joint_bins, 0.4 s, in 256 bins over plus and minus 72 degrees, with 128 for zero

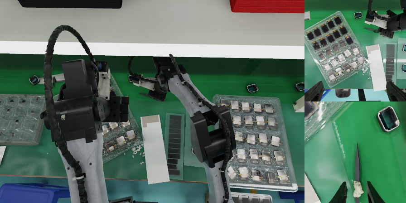R joints 22 131 107 -47 -15 -51, 464 83 53, 20 36 -91, 96 -26 11, 31. L joints 13 78 99 -83 6 12, 281 200 309, 48 0 -88, -1 -100 0, 93. Camera 41 58 836, 44 3 -90, 3 -100 -2

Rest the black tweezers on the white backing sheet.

128 131 127 132 129 129 84 128 128 128 128 128 128 255
